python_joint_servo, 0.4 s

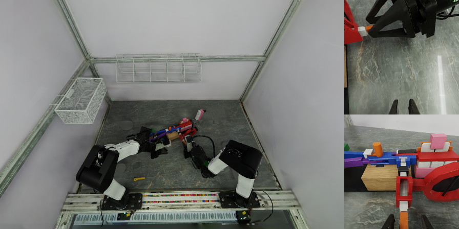R joints 51 108 25 61 26 10, 315 -45 58, 87 35 -34, 38 -93 1, 31. L joints -21 89 40 -12 43 52, 252 84 71, 7 -76 -65, -99 -11 1, 13. Camera -114 58 871, 64 -2 -77, -2 -100 1
right.servo_j([0.888, 1.883, 0.442, 1.063, 0.462, 0.173])
right.gripper.move(0.031)
left.servo_j([-0.370, 1.561, 0.705, -0.216, 0.744, 0.900])
left.gripper.move(0.013)

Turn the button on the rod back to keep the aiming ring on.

right.servo_j([0.862, 1.686, 0.603, 0.450, 0.371, 0.261])
right.gripper.move(0.030)
left.servo_j([-0.195, 1.335, 0.677, -0.468, 0.779, 0.976])
